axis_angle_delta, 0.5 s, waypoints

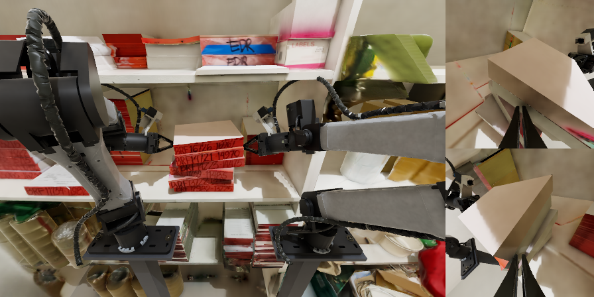R 226 -74 167, 48 79 -39, 70 -61 -37, 7. L 254 182 161, 52 -79 -33, -71 -61 35, 6. Camera -249 2 430, 87 0 -49, 1 -100 0

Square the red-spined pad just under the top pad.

right position: -1.4 0.2 -0.5; rotation: 0.35 0.78 0.52 2.4; gripper: 0.8
left position: 1.2 -1.9 0.0; rotation: -0.33 0.02 -0.94 5.1; gripper: 0.7
